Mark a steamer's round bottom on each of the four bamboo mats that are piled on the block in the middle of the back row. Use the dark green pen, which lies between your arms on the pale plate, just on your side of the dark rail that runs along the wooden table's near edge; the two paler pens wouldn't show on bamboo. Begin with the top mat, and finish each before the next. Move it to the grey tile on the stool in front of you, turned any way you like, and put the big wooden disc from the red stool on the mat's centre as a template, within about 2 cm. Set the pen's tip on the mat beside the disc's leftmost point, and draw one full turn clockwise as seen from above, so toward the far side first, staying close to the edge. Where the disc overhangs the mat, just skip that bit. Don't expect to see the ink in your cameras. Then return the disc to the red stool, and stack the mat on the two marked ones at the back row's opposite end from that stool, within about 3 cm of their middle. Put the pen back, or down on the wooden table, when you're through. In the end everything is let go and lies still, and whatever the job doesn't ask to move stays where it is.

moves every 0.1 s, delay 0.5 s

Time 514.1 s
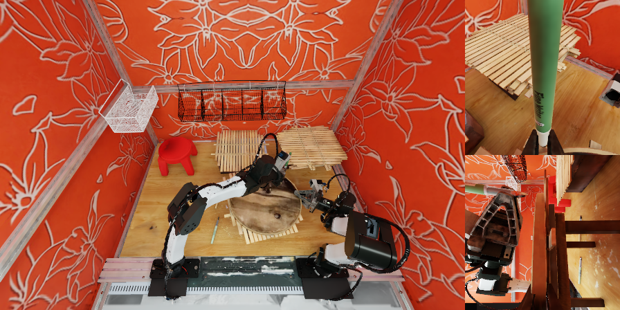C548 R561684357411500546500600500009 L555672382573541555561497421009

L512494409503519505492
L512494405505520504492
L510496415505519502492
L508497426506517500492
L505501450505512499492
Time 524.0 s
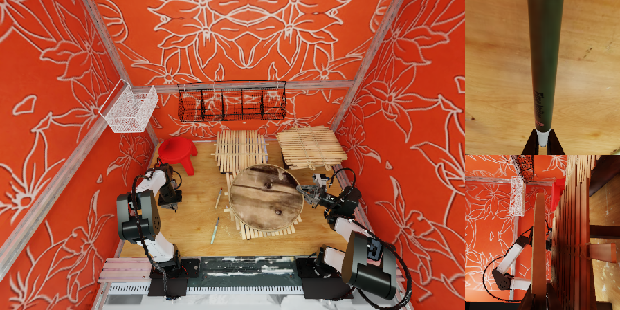C548 R561674357411500546502600505009 L423714352503599485598500519009

R500502500 L502507473485499498492
R500503500 L502507473485499497492
R500503500 L502507473485499497492
R500503500 L503505474486499498492
R500502500 L503501477489500498492
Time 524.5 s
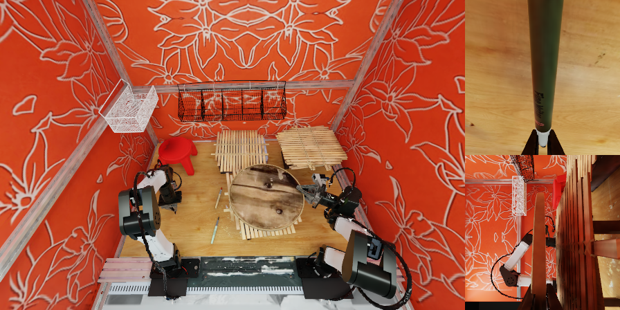C548 R561673357411499545499600500009 L422716352503599484598500518009

L503498483492500499492
L502498489495500499492
L501498493497500499492
L501499497
hold
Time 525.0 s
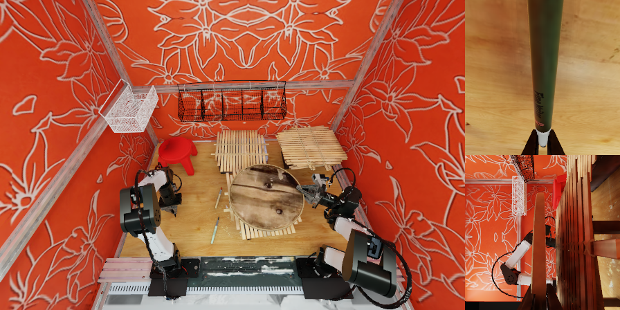C548 R561674357411499545499600500009 L422719348504597476598500519009

hold
hold
hold
R502507500500503499492
R503513500501506499492
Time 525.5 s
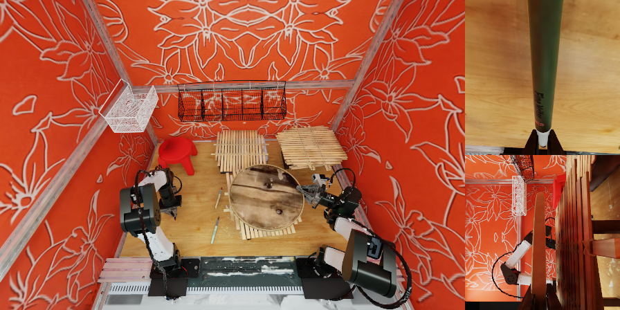C548 R561674357411499545499600500009 L423718345505596472598500519009

R505518499501508500492
R507518499502509499492
R506509501503506499492
R505499502504504498492
R503495502504502498492
R502496501503501499492
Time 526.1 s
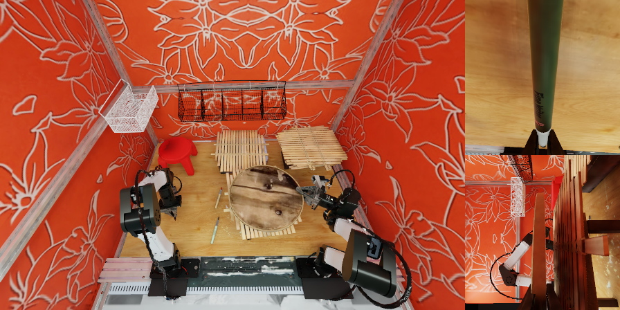C548 R561678356412500548499600499009 L423718345505596472598500519009

R501496501503500499492
R501496501
R501497501
R501498500
hold
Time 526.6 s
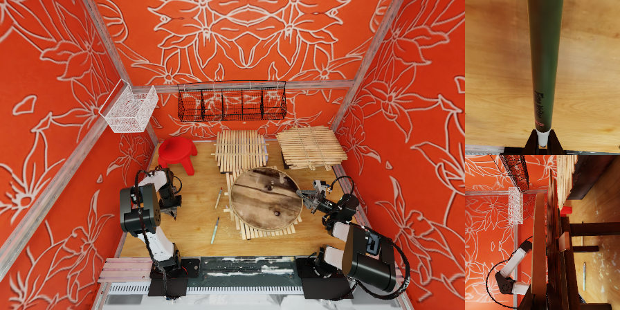C548 R563682356415500553499600499009 L423718345505596472598500519009

hold
hold
hold
R500501500501501500492 L505495500504503501492
R500502500502502499492 L511490499508505501492
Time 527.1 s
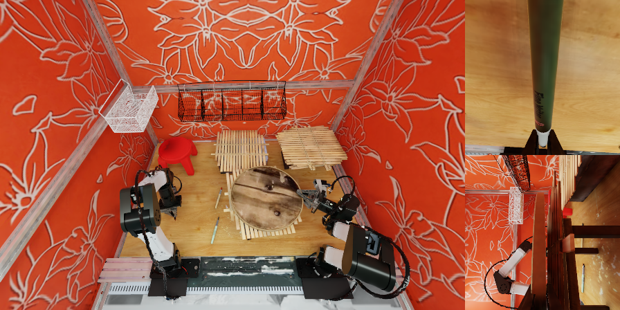C548 R563681357415499553500600502009 L423718345505596472598500519009

R500506500502502499492 L526477498518512500492
R500509499502503499492 L539464498528517500492
R500511498500502499492 L550455499538522497492
R500511498498502500492 L555452500542524493492
R500508499 L556454501543525489492
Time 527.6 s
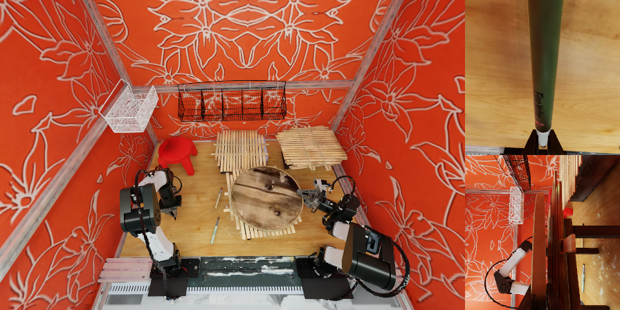C548 R563681357415499553500600502009 L424718345505596472598500518009

R500509499 L557455503543525487492
R500508500 L559454505543526484492
R501506500 L561450507544526481492
R501504501 L564445509544525477492
R500504500 L567440509544525474492
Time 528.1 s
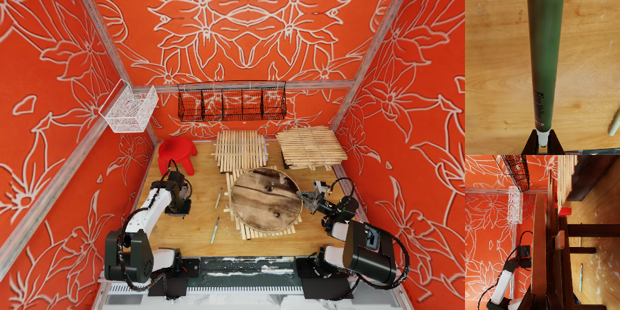C548 R563683356415499553500600502009 L442702341505599516599497486009

R500504500 L572434508543524470492
R500503500 L574428506542523467492
R500503500 L569428504538519467492
R500503501 L562425503534516466492
R500503501 L546437504528510470492
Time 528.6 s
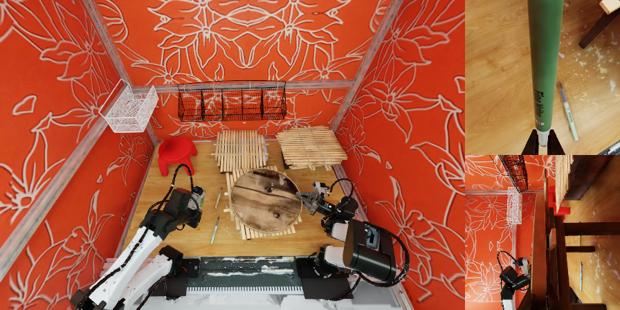C548 R563684356415500553500600500009 L463687337537576553585496447009

R501503501 L534450505522505473492
R501503501 L521469506516502479492
R501503501 L514481506513500483492
R500503501 L509481505511500485492
R501503501 L507478504510500486492
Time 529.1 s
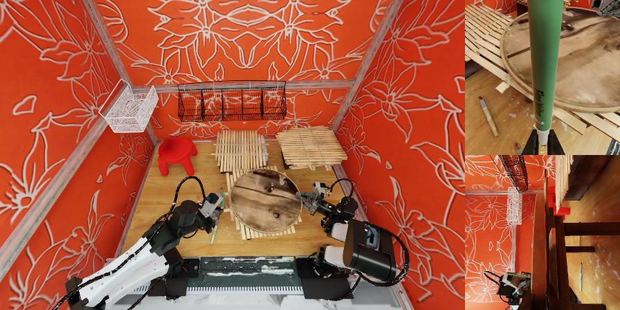C548 R563684355416500553500600500009 L487676335571542557563497423009

R501503501 L507471503509500486492
R501503501 L506468503509500487492
R501503501 L506469502508500488492
R501503501 L506469502508500488492
R501503501 L506469501508500488492
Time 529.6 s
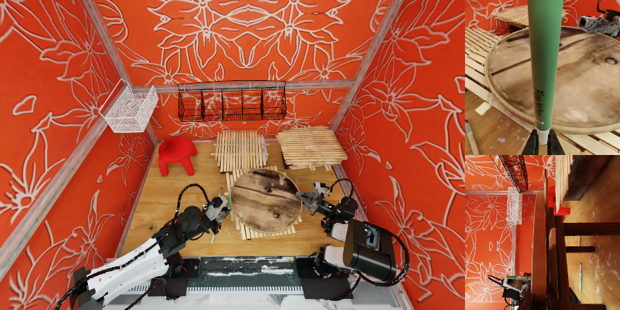C548 R563684355416500554500600500009 L491680336575534558562498421009

R501503501 L506470501508501489492
R501503501 L504474501507500490492
R501503501 L502479502505500492492
R501503501 L502484501504500494492
R500503501 L501490501502500496492
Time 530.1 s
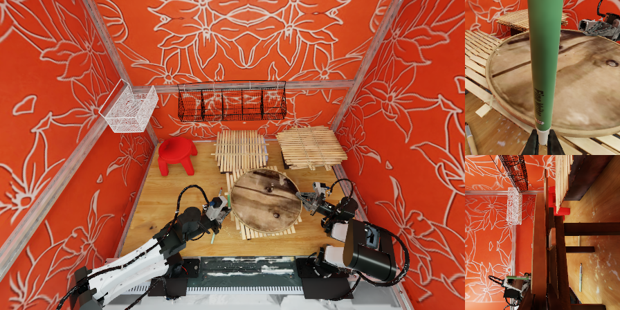C548 R563684355416500554500600500009 L492679336575530558562498421009

R500503501 L501494501
R501503501 L500497500
R501502501
R501502501
R501503501
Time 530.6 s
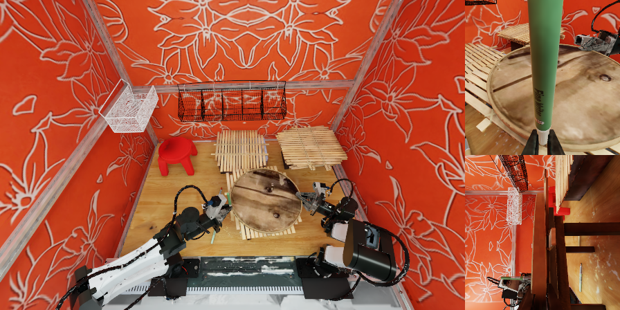C548 R563684355416500554500600500009 L493674337577522559562497421009

R501503501
R501503501
R501503501
R501503501
R500503501
R500503501
R501502501 L500499499502500498492
R501502501 L500496497504501495492
R501502501 L499497496506501494492
R501502501 L499497496506501492492
R501502501 L501501498505501494492
R501502501 L502504500504501495492
R501502501 L502511503502499498492
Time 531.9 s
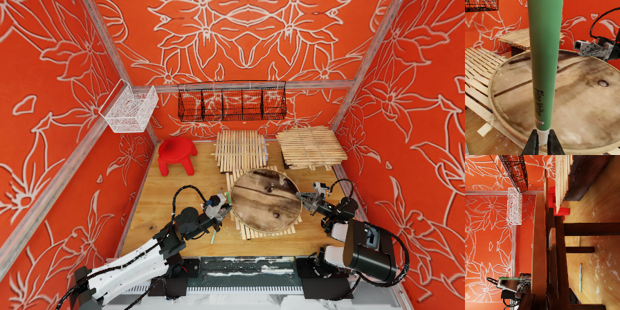C548 R563684355416500554500600500009 L493673337578520560561497421009

R501502501 L500517505500498500492
R500502501 L497517510499495500492
R500502501 L494514514499493500492
R501502501 L494499520500491498492
R501502501 L494491524500491496492
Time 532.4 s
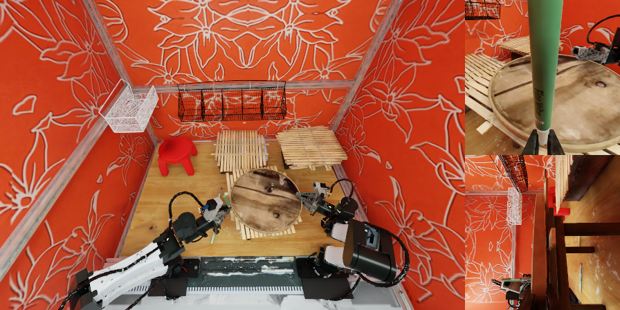C548 R563684355416500554500600500009 L492675336579513560561497421009

R501502501 L495492524499491497492
R500502501 L496492524499492497492
R501502501 L498494523498493498492
R501502501 L499495524498493499492
R501502501 L499498523496494500492
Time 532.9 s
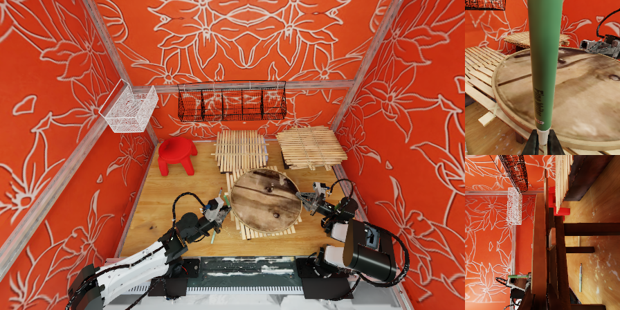C548 R563684355416500554500600500009 L491680340575515565566495425009

R500502500 L499501522495494502492
R500502499 L500502522494495502492
R500502499 L502503521494496503492
R499502499 L502505521493496504492
R499502499 L503506520492496504492
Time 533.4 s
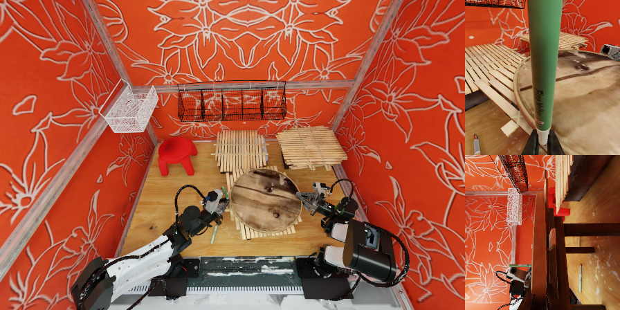C548 R563684356416500555500600500009 L490680349568517571573492432009

R499502499 L503504520493497504492
R500502499 L504501519494497504492
R500502499 L503492515495498503492
R500502499 L502484511496499502492
R499502499 L495484505494499505492
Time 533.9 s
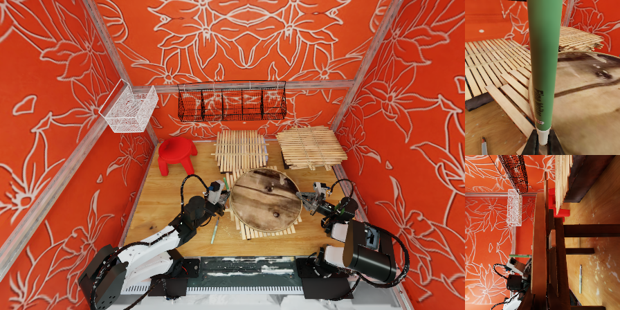C548 R563684356416500555500600500009 L491680358563523574577490438009

R499502499 L488489501491499508492
R499502499 L472499501488495509492
R500502499 L461507503487491510492
R500499500 L447527498478488514492
R499496500 L439540491470487518492
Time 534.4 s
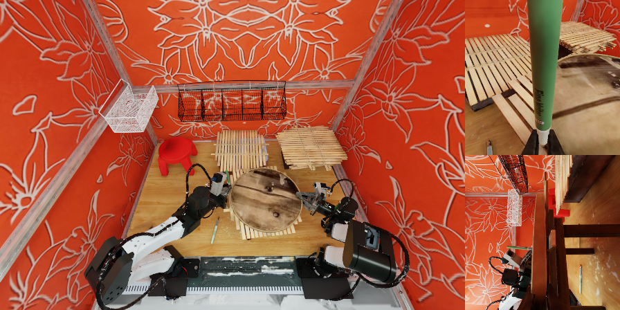C548 R563684356416500555500600500009 L491676364559529575580489441009

R499489500 L434548481461486519492
R500481501 L433553473455486519492
R500474501 L436556465450486517492
R500468502500498501492 L437558459446486515492
R500468502499497502492 L440554454445485512492
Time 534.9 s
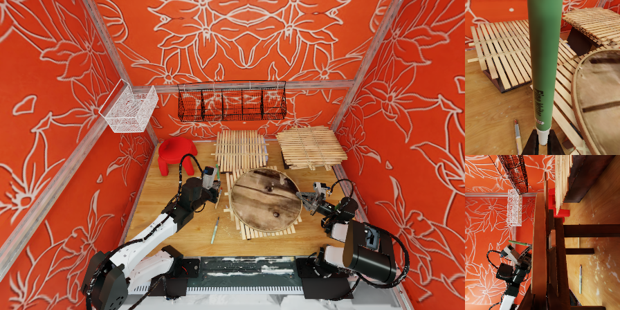C548 R563684356417500555500600500009 L474678366542549576590489457009

R499471501498495504492 L442547453445484509492
R498477500497495504492 L446541454447485507492
R498479499498495504492 L449535454448485505492
R498479499499495503492 L457530458454488503492
R498477499500495503492 L464525461460490501492
